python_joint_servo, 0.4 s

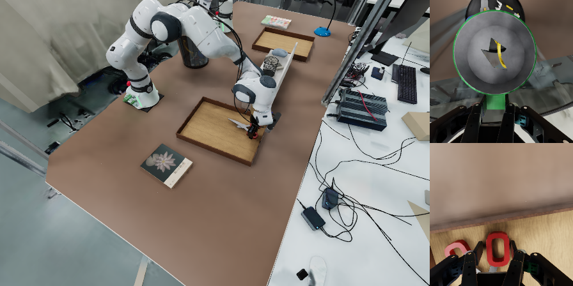R joints 12 47 -9 -89 9 133 4, 694 -464 19, -2 1 -100, -8 -100 -1, 53. L joints -46 3 -29 -122 -37 108 -47, -2 11 265, -62 -1 -79, -14 -98 12, 33. Camera 839 -1129 866, -29 49 -82, 87 49 -1
right.servo_j([0.213, 0.812, -0.151, -1.547, 0.165, 2.323, 0.074])
right.gripper.move(0.053)
left.servo_j([-0.802, 0.056, -0.504, -2.124, -0.654, 1.893, -0.821])
left.gripper.move(0.033)

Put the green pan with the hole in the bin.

right.servo_j([0.211, 0.818, -0.151, -1.535, 0.166, 2.310, 0.074])
right.gripper.move(0.009)
left.servo_j([-0.803, 0.055, -0.502, -2.125, -0.655, 1.896, -0.823])
left.gripper.move(0.058)
